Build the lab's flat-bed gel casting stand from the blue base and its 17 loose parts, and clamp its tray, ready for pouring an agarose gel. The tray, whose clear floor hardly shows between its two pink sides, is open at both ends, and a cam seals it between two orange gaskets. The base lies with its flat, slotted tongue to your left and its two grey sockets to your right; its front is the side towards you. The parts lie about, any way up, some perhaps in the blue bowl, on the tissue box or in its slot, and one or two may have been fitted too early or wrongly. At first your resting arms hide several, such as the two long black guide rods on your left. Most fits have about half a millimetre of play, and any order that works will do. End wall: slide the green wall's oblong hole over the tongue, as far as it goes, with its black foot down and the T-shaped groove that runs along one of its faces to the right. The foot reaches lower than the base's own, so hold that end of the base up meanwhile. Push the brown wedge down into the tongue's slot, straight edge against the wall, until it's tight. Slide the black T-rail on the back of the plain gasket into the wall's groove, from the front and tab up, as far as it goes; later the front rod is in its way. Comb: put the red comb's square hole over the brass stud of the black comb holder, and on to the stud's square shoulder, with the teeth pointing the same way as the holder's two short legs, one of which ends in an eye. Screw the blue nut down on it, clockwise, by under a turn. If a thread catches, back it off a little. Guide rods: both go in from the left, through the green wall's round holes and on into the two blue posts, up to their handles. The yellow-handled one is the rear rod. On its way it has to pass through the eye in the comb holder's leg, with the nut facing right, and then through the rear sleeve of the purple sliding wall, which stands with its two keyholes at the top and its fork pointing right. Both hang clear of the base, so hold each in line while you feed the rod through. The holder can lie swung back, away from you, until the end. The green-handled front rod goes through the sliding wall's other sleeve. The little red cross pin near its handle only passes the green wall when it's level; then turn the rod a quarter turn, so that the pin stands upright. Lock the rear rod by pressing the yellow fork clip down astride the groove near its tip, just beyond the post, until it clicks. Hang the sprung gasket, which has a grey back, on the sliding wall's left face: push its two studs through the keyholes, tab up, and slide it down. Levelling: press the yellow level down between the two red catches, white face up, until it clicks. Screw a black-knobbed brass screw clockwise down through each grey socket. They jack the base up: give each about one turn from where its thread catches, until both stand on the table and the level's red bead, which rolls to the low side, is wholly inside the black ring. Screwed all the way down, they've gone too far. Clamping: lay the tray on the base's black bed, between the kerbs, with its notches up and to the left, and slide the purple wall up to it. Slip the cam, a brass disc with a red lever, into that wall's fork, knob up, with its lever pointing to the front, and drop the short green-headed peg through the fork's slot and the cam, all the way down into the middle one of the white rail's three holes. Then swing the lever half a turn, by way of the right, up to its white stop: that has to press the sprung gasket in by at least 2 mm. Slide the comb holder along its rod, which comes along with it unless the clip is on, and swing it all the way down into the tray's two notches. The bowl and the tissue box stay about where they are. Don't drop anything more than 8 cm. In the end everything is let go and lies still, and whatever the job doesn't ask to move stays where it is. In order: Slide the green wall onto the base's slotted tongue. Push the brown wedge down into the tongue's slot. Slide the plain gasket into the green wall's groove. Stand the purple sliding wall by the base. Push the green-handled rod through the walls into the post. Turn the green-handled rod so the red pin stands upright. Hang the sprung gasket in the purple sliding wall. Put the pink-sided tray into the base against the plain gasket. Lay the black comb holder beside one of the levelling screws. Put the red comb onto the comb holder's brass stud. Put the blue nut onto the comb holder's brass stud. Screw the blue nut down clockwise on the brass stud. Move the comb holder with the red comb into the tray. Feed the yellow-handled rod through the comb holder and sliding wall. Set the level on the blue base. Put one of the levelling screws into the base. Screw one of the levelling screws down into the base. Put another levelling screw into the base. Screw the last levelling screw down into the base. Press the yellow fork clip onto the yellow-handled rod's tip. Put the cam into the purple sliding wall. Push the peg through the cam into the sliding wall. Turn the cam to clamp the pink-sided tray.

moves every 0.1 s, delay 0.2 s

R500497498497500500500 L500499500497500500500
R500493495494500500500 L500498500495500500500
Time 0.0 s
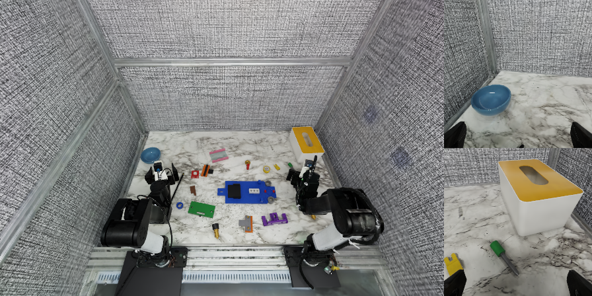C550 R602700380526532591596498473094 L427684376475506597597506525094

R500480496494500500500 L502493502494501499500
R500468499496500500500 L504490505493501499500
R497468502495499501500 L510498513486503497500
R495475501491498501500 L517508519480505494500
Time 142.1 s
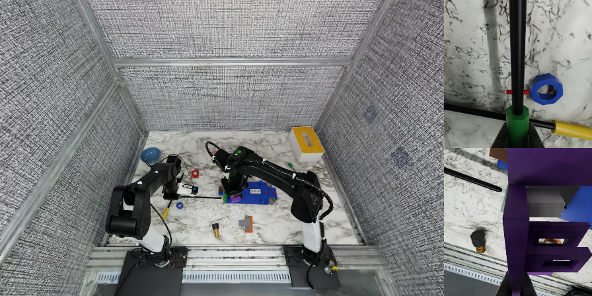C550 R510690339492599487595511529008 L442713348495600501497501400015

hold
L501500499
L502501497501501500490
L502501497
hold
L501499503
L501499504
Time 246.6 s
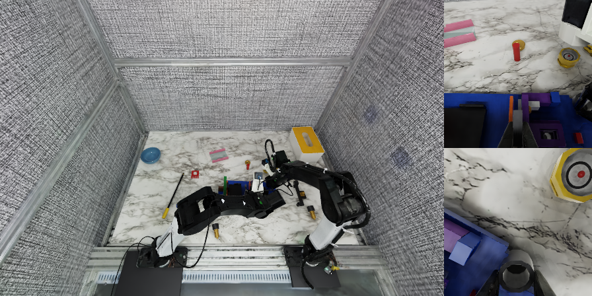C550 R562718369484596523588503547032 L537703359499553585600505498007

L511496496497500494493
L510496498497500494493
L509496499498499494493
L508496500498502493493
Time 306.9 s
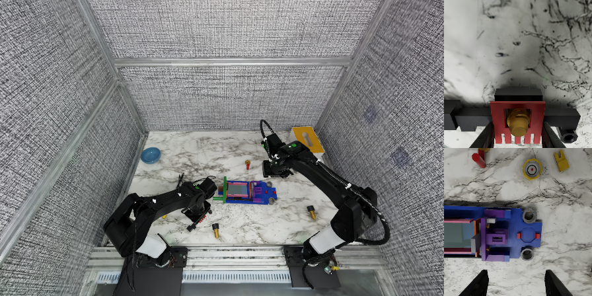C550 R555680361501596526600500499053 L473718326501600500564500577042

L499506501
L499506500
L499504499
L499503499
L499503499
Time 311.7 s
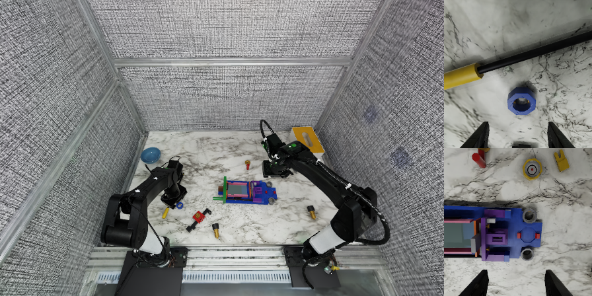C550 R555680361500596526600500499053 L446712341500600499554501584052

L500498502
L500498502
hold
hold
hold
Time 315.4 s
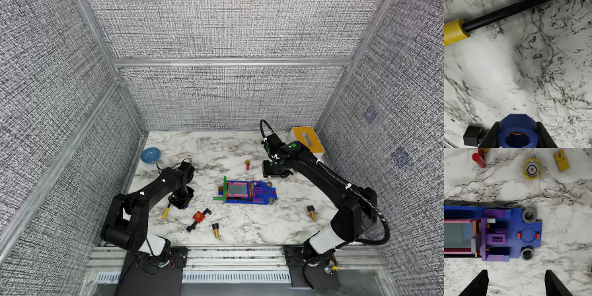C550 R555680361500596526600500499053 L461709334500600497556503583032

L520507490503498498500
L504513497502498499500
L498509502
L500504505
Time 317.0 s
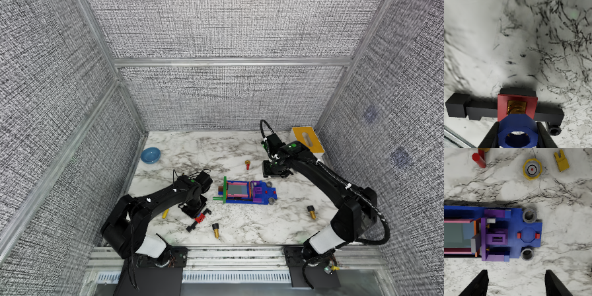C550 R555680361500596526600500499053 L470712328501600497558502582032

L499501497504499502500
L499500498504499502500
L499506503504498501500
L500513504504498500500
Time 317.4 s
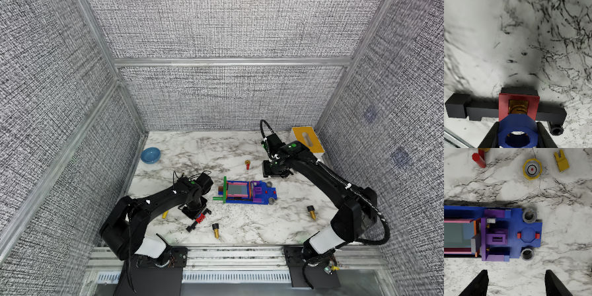C550 R555680361500596526600500499053 L470713327501600499558500582031

L498515501502498501500
L497513499501499502500
L497508500
L498506499
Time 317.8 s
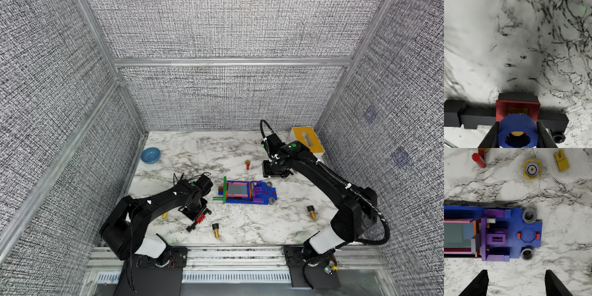C550 R555680361500596526600500499053 L470716328501600501558499582031

L498504500
L498503499
L498503499
L498503499
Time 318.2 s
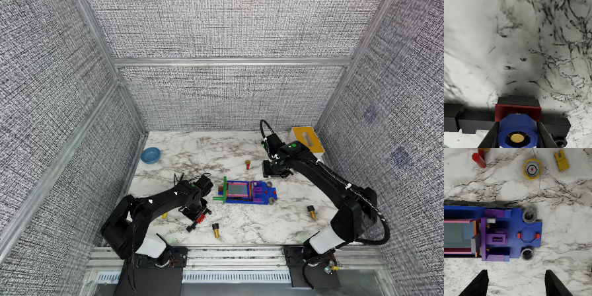C550 R555680361500596526600500499053 L470717328501600501558499582031

L498503499
L498502499
L498501499
hold
L498501499
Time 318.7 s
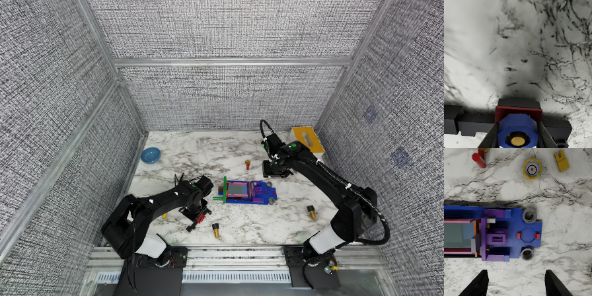C550 R555680361500596526600500499053 L470717327500600501557499582031

L498501499
hold
hold
L498501499
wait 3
L499501499499513500500
L499501499499526500500
L499501499499543500500
L500501499499555500500
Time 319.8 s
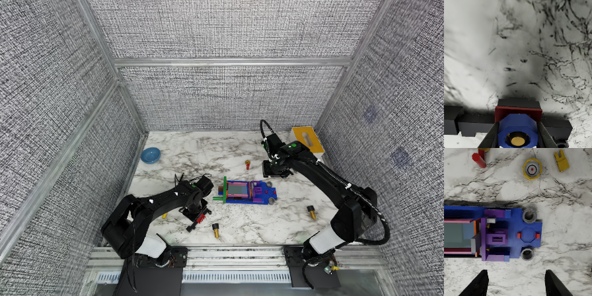C550 R555680361500596526600500499053 L470717327500600502563499578031

L500501499500563500500
L500501499500567500500
L501501499500568500500
L501501499500569500500
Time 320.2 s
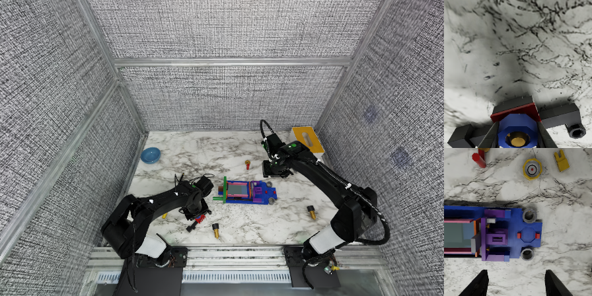C550 R555680361500596526600500499053 L470717327500600502594499535031

L501501499500568500500
L501501499500568500500
L501501499500568500500
L501501499500568500500
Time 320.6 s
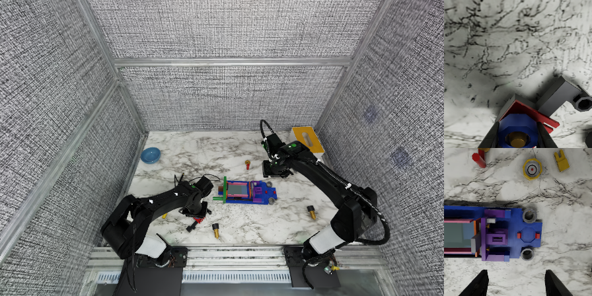C550 R555680361500596526600500499053 L470718327500600502596500472031

L501501499499568500500
L501501499499567500500
L501501499499567500500
L501502499499567500500
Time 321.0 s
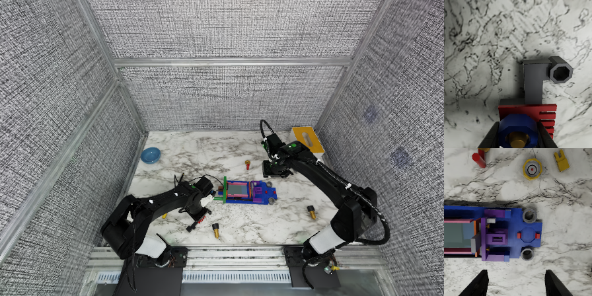C550 R555680361500596526600500499053 L470718327500600502561501421031

L501502499499567500500
L500502499498567500500
L500502499498567501500
L500502499498567501500
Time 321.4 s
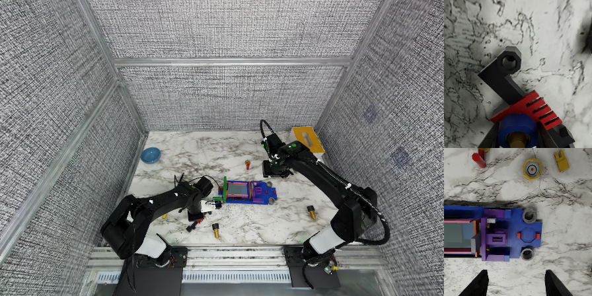C550 R555680361500596526600500499053 L470718327500600502502502400031

L500501499498565501500
L500501499497564501500
L500501499497558501500
L500501499497552501500
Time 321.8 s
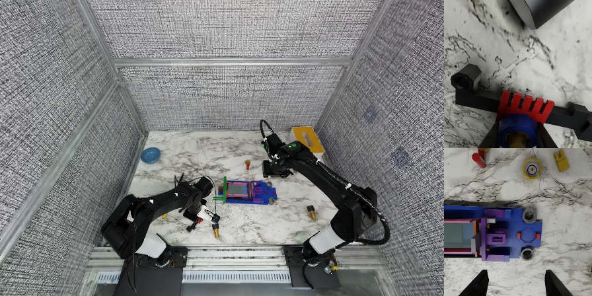C550 R555680361500596526600500499053 L470718328500600502444502417031

L500501499498535501500
L500501500498521501500
L501501500498511500500
L501501500498507500500
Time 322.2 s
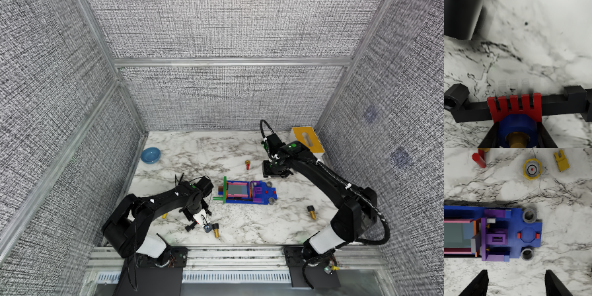C550 R555680361500596526600500499053 L470718327499600501418500443032

L501501500498506500500
L501501500498505500500
L501501500498504500500
L501501500498504500500
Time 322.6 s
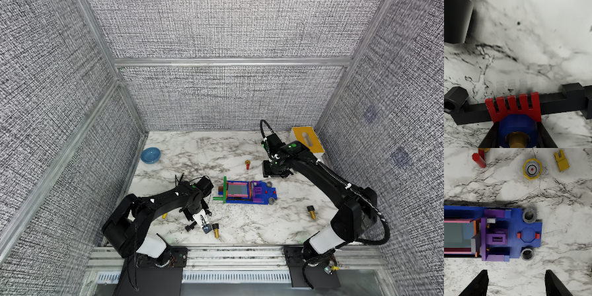C550 R555680361500596526600500499053 L470718327499600501416500445032

L500500500499502500500
L500500499500500499500
L500499499500500499514
L500500499499500499513
L499500499499500500508
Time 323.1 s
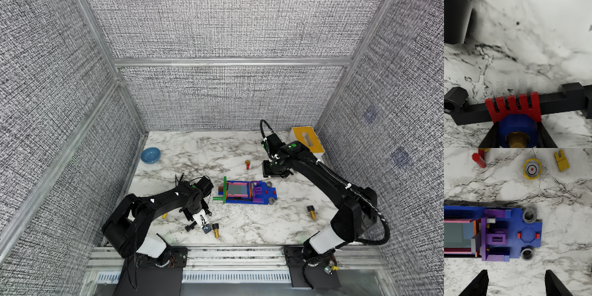C550 R555680361500596526600500499053 L470718328500600502416501445036

L499500497
L499500497
L499500497
L499498497498485499500
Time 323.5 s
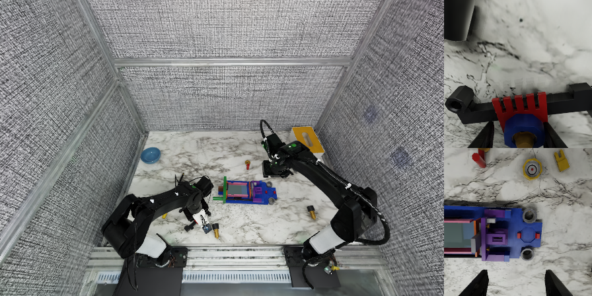C550 R555680361500596526600500499053 L470718328500600502416501445044

L499497497497470499500
L499497497497451498500
L500497497497437497500
L502497496497426496500
L505497495497420495500
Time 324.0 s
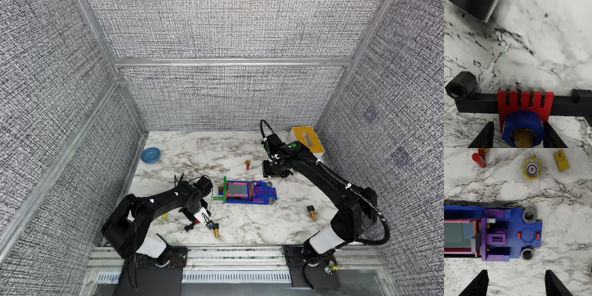C550 R555680361500596526600500499053 L468718329497600503441501419044

L508497496498420494500
L510497498499422493500
L512497500500433493500
L514497502501442492500
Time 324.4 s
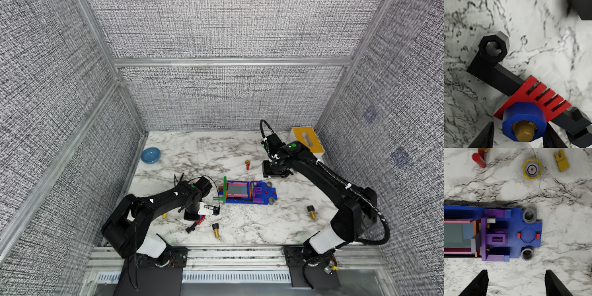C550 R555680361500596526600500499053 L466718327494600500511501401044

L516497505502462492500
L516497506502479492500
L517497508503490492500
L516497509503495492500
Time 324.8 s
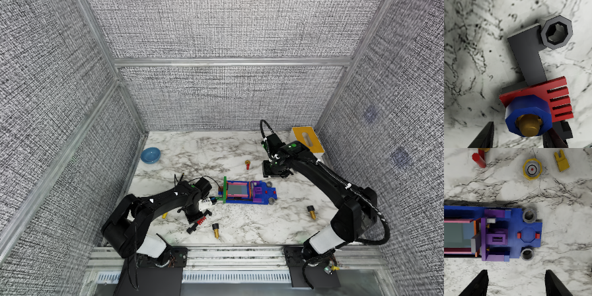C550 R555680361500596526600500499053 L465718325493600497551501414044

L516497509503497492500
L516497510503497492500
L516497509503498492500
L515497509503499493500
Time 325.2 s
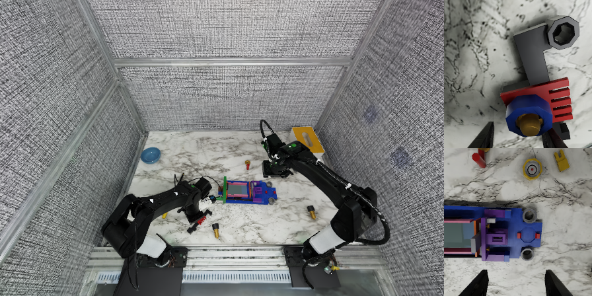C550 R555680361500596526600500499053 L465718325494600497554501416044

L512497508503499495500
L508497507503500497500
L503497505
L501497503
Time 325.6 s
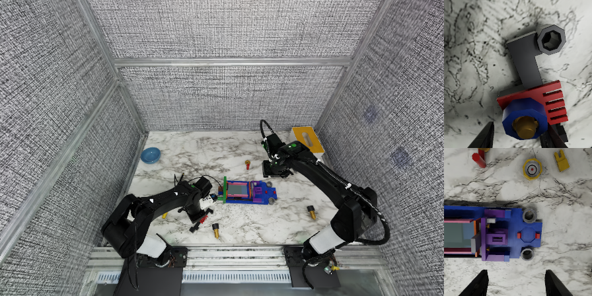C550 R555680361500596526600500499053 L469718327500600499556499417044

L499497502
L498498500
L497500499
L497500498
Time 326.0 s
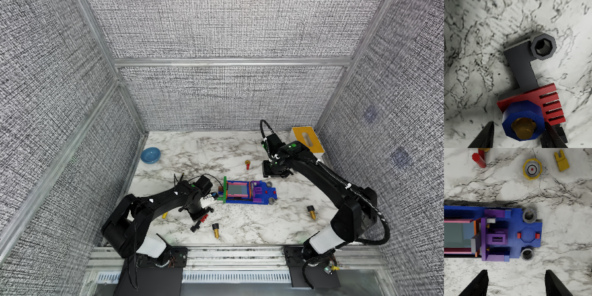C550 R555680361500596526600500499053 L470718328502600501556500417044

L497500498
L497500498
L498500498
L498500498
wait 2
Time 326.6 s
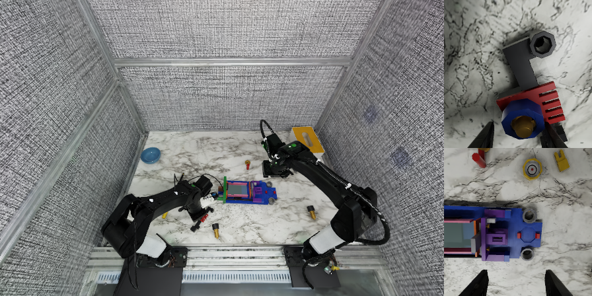C550 R555680361500596526600500499053 L470718327501600500556499417044

hold
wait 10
L503500499500498500500
L506500498500496500500
L506500499500493500500
